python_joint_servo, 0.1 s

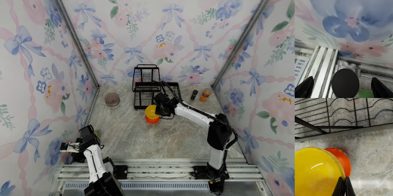R joints 44 110 94 -49 13 51, 357 -10 137, 43 12 -89, -13 -97 -20, 5. L joints 36 47 24 -35 -47 -50, 83 513 114, -14 80 -58, 99 17 -1, 85. Camera -119 83 882, 63 0 -78, 0 -100 0
right.servo_j([0.766, 1.928, 1.639, -0.853, 0.220, 0.892])
right.gripper.move(0.005)
left.servo_j([0.627, 0.827, 0.425, -0.619, -0.819, -0.873])
left.gripper.move(0.085)

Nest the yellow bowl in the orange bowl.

right.servo_j([0.765, 1.950, 1.504, -0.699, 0.217, 0.889])
right.gripper.move(0.000)
left.servo_j([0.676, 0.884, 0.320, -0.394, -0.792, -0.808])
